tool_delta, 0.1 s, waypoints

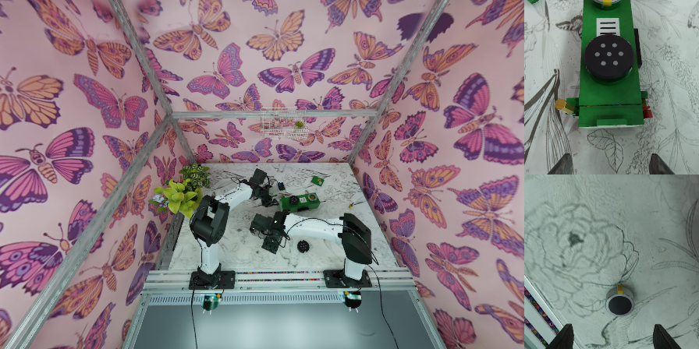R 40 811 252, -8 100 1, 40 2 92, 60. L 74 770 471, 69 71 11, 15 0 -99, 56. Camera 889, 0 76 65, 100 0 0

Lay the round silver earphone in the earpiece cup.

R479505503497490500499 L500501499501500499501
